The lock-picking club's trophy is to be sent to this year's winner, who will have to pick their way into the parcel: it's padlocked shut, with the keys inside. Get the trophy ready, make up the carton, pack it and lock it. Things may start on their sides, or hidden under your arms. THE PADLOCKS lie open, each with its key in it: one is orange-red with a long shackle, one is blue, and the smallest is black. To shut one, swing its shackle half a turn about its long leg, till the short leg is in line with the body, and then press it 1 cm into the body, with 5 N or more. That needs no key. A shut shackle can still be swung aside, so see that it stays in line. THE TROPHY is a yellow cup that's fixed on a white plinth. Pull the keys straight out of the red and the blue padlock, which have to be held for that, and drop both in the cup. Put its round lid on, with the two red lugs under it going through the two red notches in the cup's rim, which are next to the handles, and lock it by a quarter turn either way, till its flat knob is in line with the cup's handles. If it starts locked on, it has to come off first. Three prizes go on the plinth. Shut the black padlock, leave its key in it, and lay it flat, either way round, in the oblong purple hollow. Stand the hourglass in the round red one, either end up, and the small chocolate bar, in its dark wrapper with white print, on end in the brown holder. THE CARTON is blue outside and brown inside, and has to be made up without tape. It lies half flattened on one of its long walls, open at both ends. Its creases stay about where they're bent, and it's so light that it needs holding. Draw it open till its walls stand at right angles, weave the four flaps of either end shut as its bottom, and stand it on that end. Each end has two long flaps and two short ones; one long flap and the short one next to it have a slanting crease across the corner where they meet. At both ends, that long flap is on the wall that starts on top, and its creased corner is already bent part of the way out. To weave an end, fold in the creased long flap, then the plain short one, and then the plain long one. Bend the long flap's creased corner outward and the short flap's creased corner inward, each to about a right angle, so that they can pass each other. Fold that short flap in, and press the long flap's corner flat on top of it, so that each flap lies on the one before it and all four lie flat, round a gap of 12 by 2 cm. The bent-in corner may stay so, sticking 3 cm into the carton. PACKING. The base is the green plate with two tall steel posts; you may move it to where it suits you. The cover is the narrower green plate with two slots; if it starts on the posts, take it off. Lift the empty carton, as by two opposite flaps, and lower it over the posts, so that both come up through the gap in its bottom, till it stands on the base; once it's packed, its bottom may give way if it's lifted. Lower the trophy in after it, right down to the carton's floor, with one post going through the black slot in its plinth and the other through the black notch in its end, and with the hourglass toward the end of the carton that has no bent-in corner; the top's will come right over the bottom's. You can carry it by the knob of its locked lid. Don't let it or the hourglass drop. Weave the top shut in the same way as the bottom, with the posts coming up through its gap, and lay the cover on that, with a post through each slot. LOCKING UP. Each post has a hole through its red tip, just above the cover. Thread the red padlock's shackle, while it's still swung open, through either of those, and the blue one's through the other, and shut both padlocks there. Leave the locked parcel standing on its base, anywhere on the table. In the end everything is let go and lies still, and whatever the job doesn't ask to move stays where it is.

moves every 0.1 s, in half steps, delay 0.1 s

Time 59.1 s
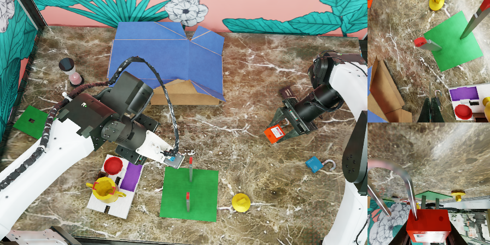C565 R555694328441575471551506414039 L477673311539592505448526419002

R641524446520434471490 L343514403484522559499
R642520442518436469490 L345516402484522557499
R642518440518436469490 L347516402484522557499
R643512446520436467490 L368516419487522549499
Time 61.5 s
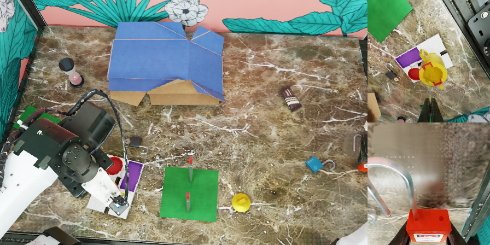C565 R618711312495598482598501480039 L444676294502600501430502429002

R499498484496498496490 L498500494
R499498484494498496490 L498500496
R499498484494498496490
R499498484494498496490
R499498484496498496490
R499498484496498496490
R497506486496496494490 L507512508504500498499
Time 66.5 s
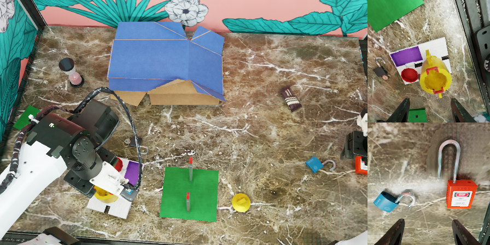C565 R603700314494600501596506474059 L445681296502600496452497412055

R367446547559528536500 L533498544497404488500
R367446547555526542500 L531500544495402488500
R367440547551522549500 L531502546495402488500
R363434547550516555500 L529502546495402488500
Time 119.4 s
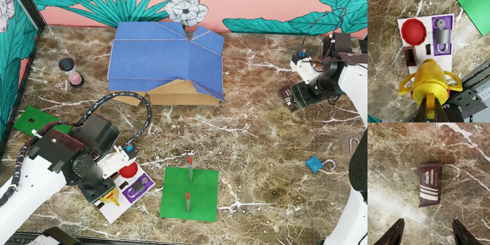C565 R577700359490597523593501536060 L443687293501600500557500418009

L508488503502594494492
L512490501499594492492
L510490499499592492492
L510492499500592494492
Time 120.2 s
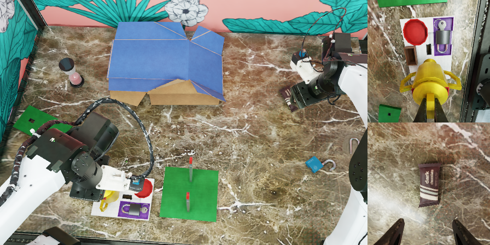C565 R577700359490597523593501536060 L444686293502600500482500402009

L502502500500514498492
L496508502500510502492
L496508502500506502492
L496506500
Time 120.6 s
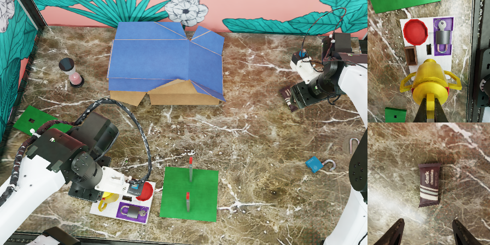C565 R577700359490597523593501536060 L444686293502600500475500403009

L498506500
L498506500
L498506500
L498506500
L498506500
L498506500
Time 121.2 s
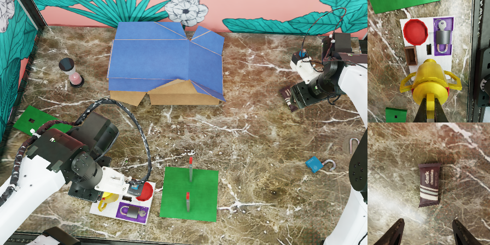C565 R577700359490597523593501536060 L444687293502600500474500403009

L498504500
hold
hold
hold
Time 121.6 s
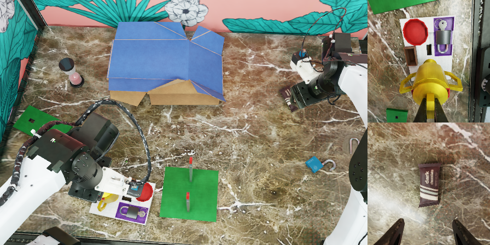C565 R577700359490597523593501536060 L444687293502600500473500404009

L500500500500480500492
L500500500500460500492
L502498500500436500492
L502498500500422498492
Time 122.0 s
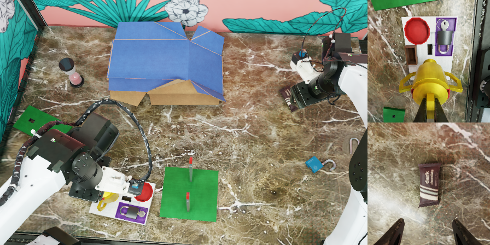C565 R577700359490597523593501536060 L444687293501600500480500402009

L504496500502414498492
L506496498502410498492
L506496500502406498492
L504496500502406498492
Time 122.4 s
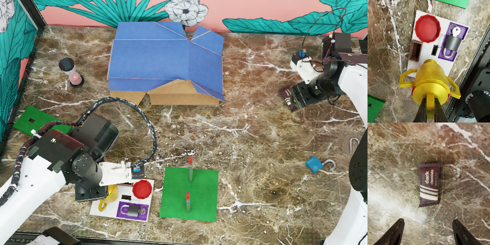C565 R577700359490597523593501536060 L443687293501600500518500402009

L504496500504406498492
L504496500504406498492
L504496500504404500492
L504494500504404498492
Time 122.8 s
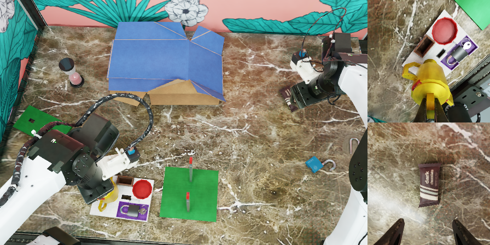C565 R577700359490597523593501536060 L443687293500600501558500418009

L504494500504406500492
L502494500504406498492
L502494502504422498492
L504494504504436498492
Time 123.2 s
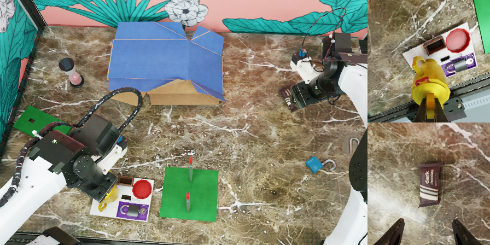C565 R577700359490597523593501536060 L443687292500600501586501449009

L504502504504466498492
L506508506504490498492
L504508506
L506508506
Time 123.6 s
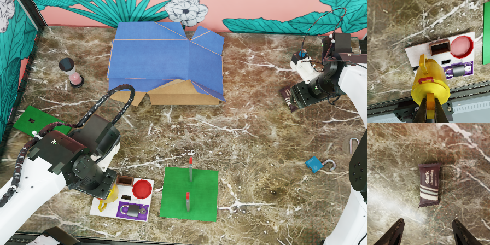C565 R577700359490597523593501536060 L443687292500600502593501463009

L504506502502498498492
L504504500498496498492
L504506500
L504506500
L504504500
L504504500
L504504500
L504506500
L504504500
L504504500
L504504500
L504504500
L504504500
L504504500
L504504500
L502504500500480500492
L500502498500462500492
L500502500500456500492
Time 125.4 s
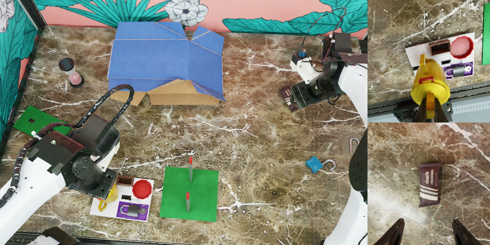C565 R577700359490597523593501536060 L443687292500600502594501466009

L500502500500456500492
L498502496498468500492
L497502492496478502492
L500476498500486500492
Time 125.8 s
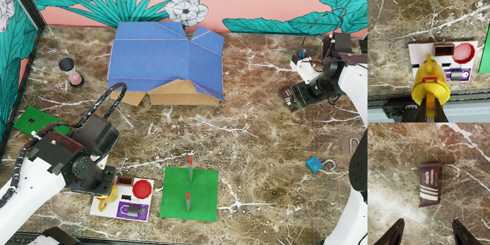C565 R577700359490597523593501536060 L443687292500600502599501483009

L504450504502492498492
L503440520504506498492
L500434532504520498492
L493448543504540498492
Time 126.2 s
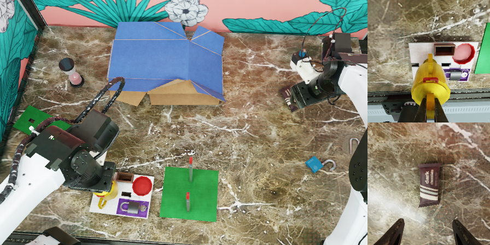C565 R577700359490597523593501536060 L444683294500600502599500485009

L489460547502558500492
L493466551506570496492
L502466558509578491492
L500466558509580491492
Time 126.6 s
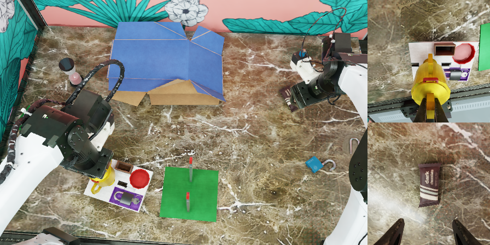C565 R577700359490597523593501536060 L441680302500600501593501464009

L498466560509582491492
L496470558510584495492
L494470559510584495492
L494472559510584495492
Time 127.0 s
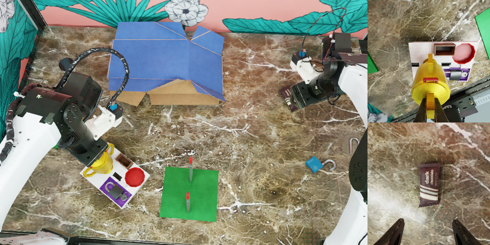C565 R577700359490597523593501536060 L439679311502600500575499434009

L492472559512582495492
L492474559512582497492
L492476557512582497492
L492476559510582497492
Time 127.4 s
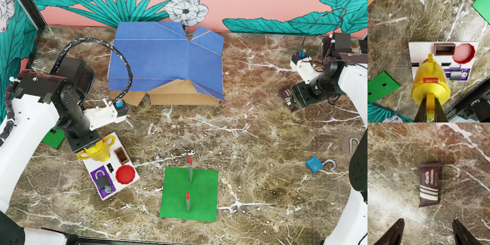C565 R577700359490597523593501536060 L436679319503600501546499411009

L490478559510582497492
L490478561510582497492
L492480559510582497492
L492480559510582497492
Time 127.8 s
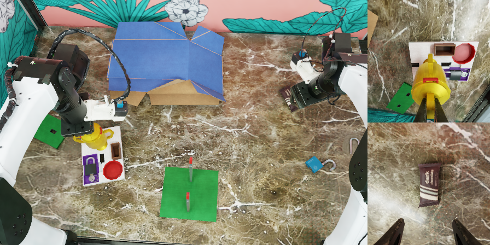C565 R577700359490597523593501536060 L433679328503600500511500401009

L490482557510580497492
L490484559510580499492
L490484561512580499492
L493502547508570499492
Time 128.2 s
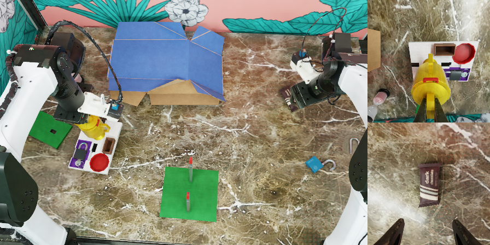C565 R577700359490597523593501536060 L431681337502600500474500403009

L494518532506558498492
L497522516504538498492
L500520506502524498492
L506524500500512498492
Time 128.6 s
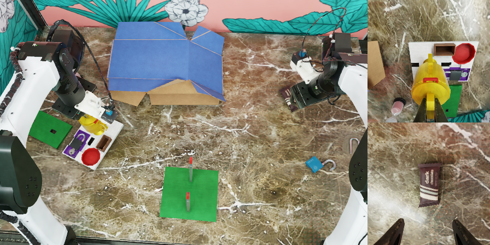C565 R577700359490597523593501536060 L429686341502600499451501413009

L508528497498508496492
L506522498498504496492
L506522496496504496492
L504512496498504500492
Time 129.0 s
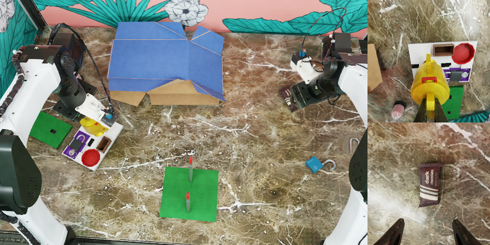C565 R577700359490597523593501536060 L429687341502600499449501414009

L502500496500506502492
L502502496
L502502496
L502502496
L502502496
L502502496
L502502496
L502502496
L502502496
hold
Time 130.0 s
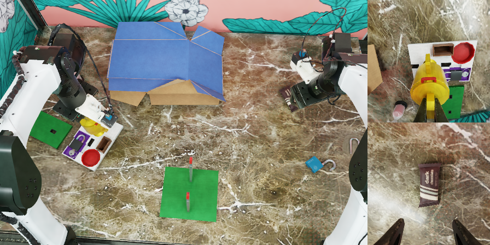C565 R577700359490597523593501536060 L429687341502600500448501415009

hold
hold
hold
R495518514504500500500 L504502500498500500528
R488534529508498499500 L506502500498502502528
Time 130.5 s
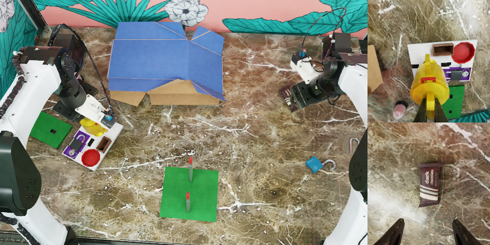C565 R577700359490597524593501536060 L429687341502600500447501415011

R488558531508500499500 L504500496498502500521
R488580525 L504496494498500500500
R489592515496500500500 L501468490
R491590509494502500500 L501444488
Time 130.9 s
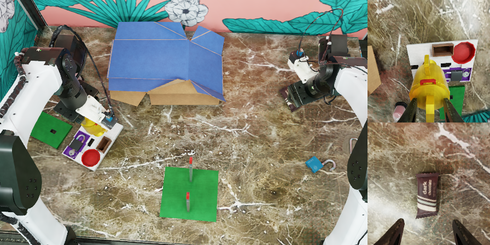C565 R576704363490595528593499537060 L429688341501600500446501416035

R494570506494502500500 L497424488
R494558502 L491412493502496500500
R496544500 L492438495498496500500
R496538498 L496468494494498500500
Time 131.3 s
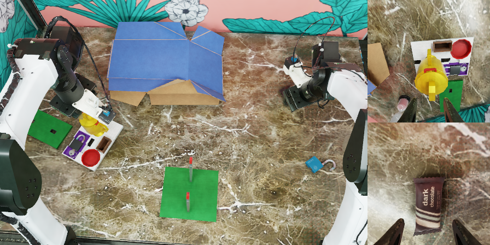C565 R576711364490596527593499537060 L429681342501600501446502416035

R501530492492502499500 L495482492492498501500
R507526487490504499500 L495488492492498501500
R507526485490504499500 L500486494498498498500
R505526488490504501500 L502480494502498498500
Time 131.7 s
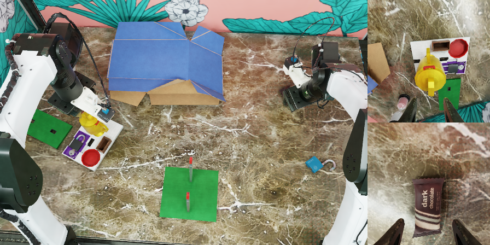C565 R576711364490596528593499537060 L429680341501600499446500416035

R503526490490502501500 L502480496
R501526490492502501500 L502480496
R499524492492502501500 L502480496
R500524494492502501500 L502480496
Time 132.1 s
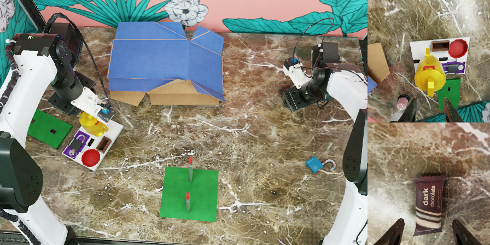C565 R576711364490596527593499537060 L429680341501600499446499416035

R500524494492502501500 L502480496
R502524494492502501500 L502480496
R502524494494502500500 L502480496
R500524496494502500500 L502480496
R500524496494502500500 L502480496
R500524496494502500500 L502480496
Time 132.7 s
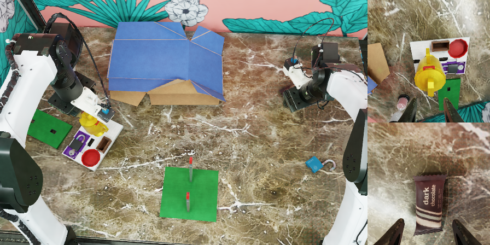C565 R576711363490596526593499537060 L429680341501600499446499416035

R502524496494502500500 L502482498
R502524496494502500500 L502486500
R500522496494502500500 L502494500
R500520496
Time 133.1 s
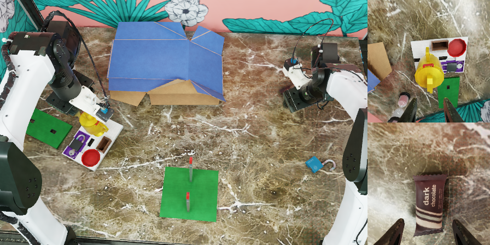C565 R576712363490596526593500537060 L429678341501600500446500416035

R500518498
R502518498
R502518496
R502518498
R500516498
R500516498
R500516498
R502516498
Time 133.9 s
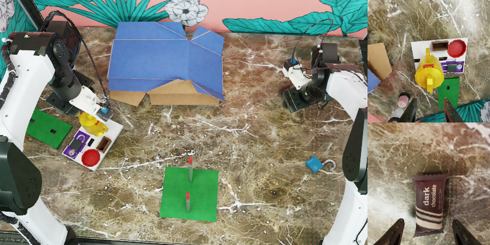C565 R576712363490596525593500537060 L429678341502600500447501416035

R502516498
R500514498
R500508500
R500508500
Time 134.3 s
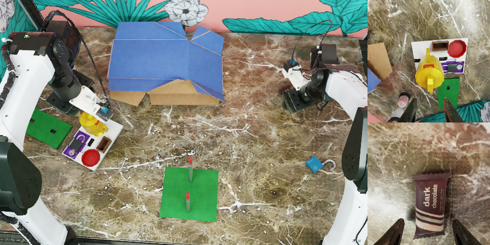C565 R576713363490596524593500537060 L429677341502600500447501415035

R502508500
R502508500
R502508500
R500508500
R500508500
R500506500
R502506500
R502504500
R500504500
R500504500
R500504500
R500504502
R500504500
R502504500
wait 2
R500502502500500500460 L547492491490496477524
R500502502500500500460 L595484483481490451524
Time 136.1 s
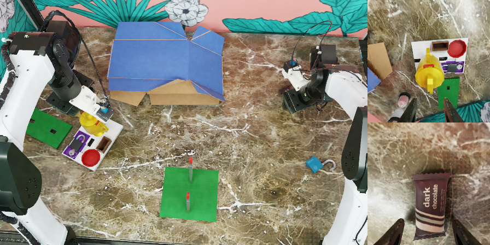C565 R576714363490597524593501537051 L430677341503600500447501415040

R500504498498500500479 L639478484473484430514
R500504494496500500486 L663484485468482416500
R486464499503494508486 L674482488468482412500
R474426502509490513486 L674474496470480410500
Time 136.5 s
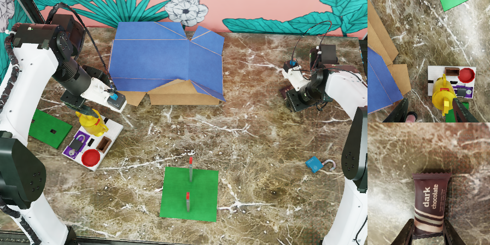C565 R576714362490597523593501537035 L446673341532594495455510411059

R436400502526470528490 L671452504480482407500
R406378504543450541490 L669438512487484405500
R384374476548434551490 L667440515493490402500
R376388450544426555490 L666438519499494402500
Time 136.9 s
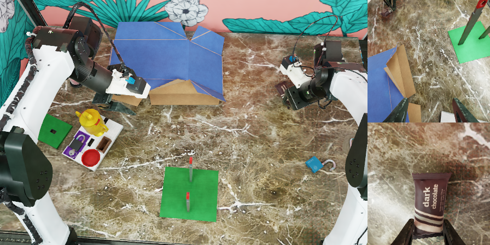C565 R569704361476593529588508547035 L470669341568573491469517407059

R373406433540420557490 L664428519513500401500
R373414427540418557490 L660414521525504400500
R375418426540420559490 L651420510519498402500
R377418424538422562490 L646428498512490405500
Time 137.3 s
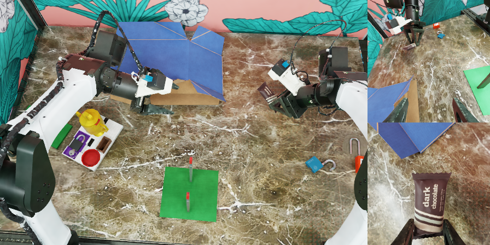C565 R556694353448580529568518571035 L490668342589545493480523405060

R379406430540424561490 L643466480482486419500
R385394432542424563490 L646498462455482429500
R395396433542430559490 L631508453448488445500
R406400438540436555490 L611520454443490460500
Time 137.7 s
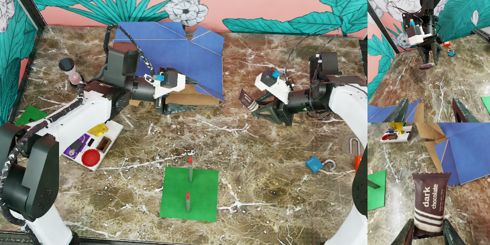C565 R538684343419558514529517594035 L504666343598522498492525403060

R435432452533452540490 L580522464450492471500
R457464465524466524490 L547506481467492482500
R482492477513482513490 L518476505491492485500
R493500488508490505490 L503470516503490488500
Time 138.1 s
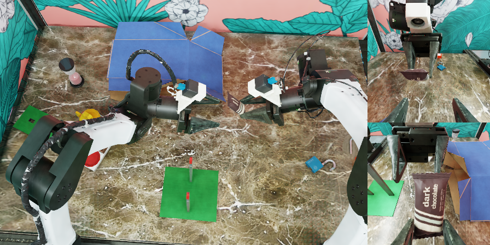C565 R529676339411545503505502600035 L517673336599512494494498400060

R493496490504494506490 L501480512507494491500
R493496490500496506490 L501488508508494493500
R493496490498496506490 L501490508510494493500
R493496490498496506490 L501490508510494495500
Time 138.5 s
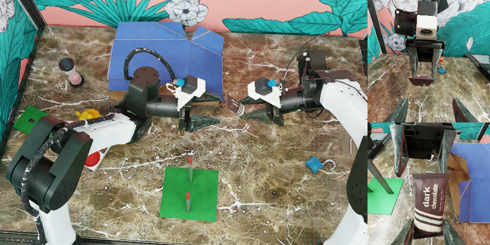C565 R529677338411545503503499600035 L517671336599510495496496400060

R493496490498496506490 L500492506512496495500
R493496490498496506490 L500492506510496495500
R493496490496496506490 L500492506510496495500
R493496490496498506490 L500492506510496495500
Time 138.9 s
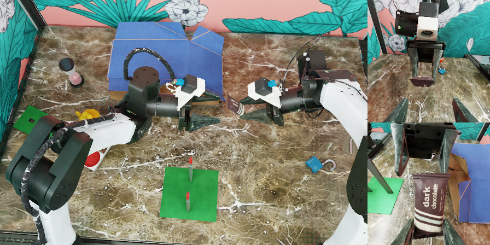C565 R529677338411545503502498600035 L517671337599510496496496400060

R493494490496498506490 L500492506510496495500
R493494492496498506490 L500492506512496495500
R493494492496498506490 L500494504510496495500
R493494490496498506490 L500496504508496497500
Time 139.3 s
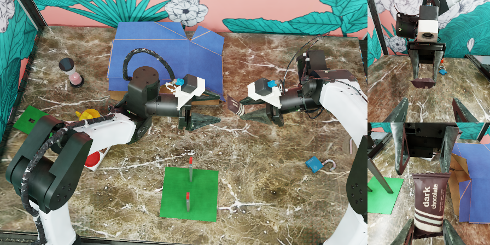C565 R529677338411545503502499600035 L517670337600509496496497400060

R493494492496498506490 L500500502506498498500
R493494492496498506490
R493494492496498506490
R493494492496498506490
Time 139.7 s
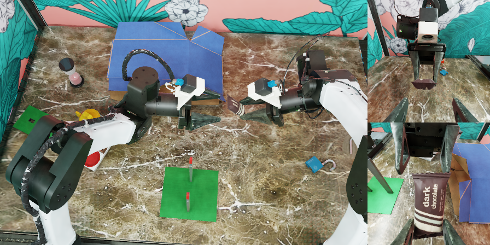C565 R529677338411545503502499600035 L517670337600508497497499400060

R493494490496498506490
R493494492496498506490
R495494492496498506490
R495494492498498506490
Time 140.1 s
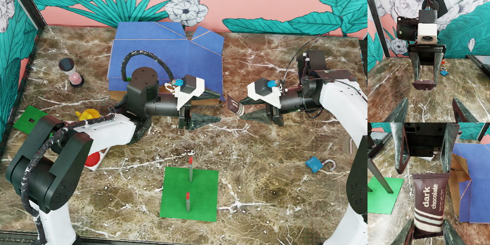C565 R529677338411545502502499600035 L517669337600507497497500400060

R495494492498498506490
R493494492498498506490 L500504500
R495494492496498506490 L500504500
R495494492498498506490 L517496507504500498500
R493494492498498506490 L535486516510500493500
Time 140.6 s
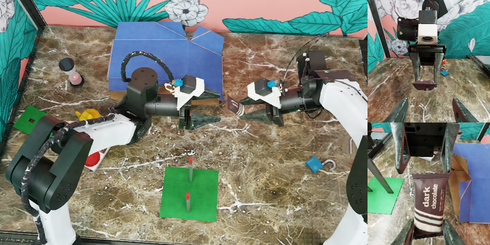C565 R529677338411545502502499600035 L517669337600507497497501400060

R495494492498498506490 L549486515510500493500
R495494492498498506490 L555482512510500493500
R495494492498498506490 L550480501506502496500
R495494492498498506490 L540482499
